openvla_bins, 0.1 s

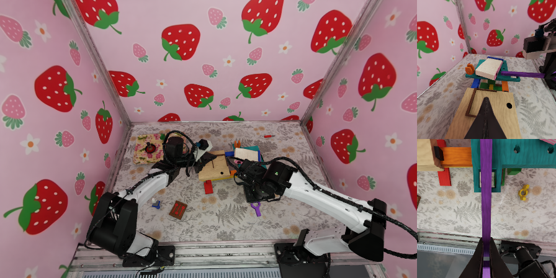R 178 224 730, -2 45 89, 99 -13 9, 11. L 22 78 790, 92 -7 38, 29 78 -56, 0. Camera 893, 0 -63 -78

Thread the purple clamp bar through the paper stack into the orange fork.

129 132 125 128 129 128 0 128 128 128 128 128 128 0
